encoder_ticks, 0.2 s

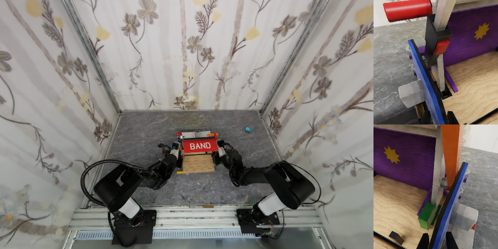R joints 31 89 22 47 3 1, 343 -118 89, 83 42 -38, 45 -89 1, 18. L joints -40 90 22 44 -20 -9, 327 97 90, 87 -32 -37, -34 -94 0, 18. Camera -127 63 893, 64 -2 -77, -1 -100 1
2396,3062,2295,2581,2079,2057,18,1590,3071,2303,2554,1822,1951,18

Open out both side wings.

2366,3059,2288,2585,2027,2037,17,1618,3060,2288,2565,1871,1973,17
